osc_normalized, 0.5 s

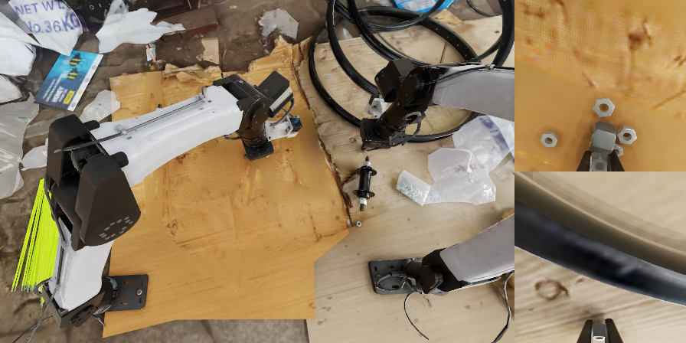R 332 -322 14, -2 0 -100, -15 -99 0, 11. L 338 -15 18, 11 -13 -98, -96 -25 -8, 13. Camera 76 7 547, 35 -2 -94, -5 -100 1

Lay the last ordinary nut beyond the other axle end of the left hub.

[0.007, 0.002, 0.003, 0.000, 0.000, 0.000, 0.46, 0.000, 0.000, 0.000, 0.000, 0.000, 0.000, 1.00]
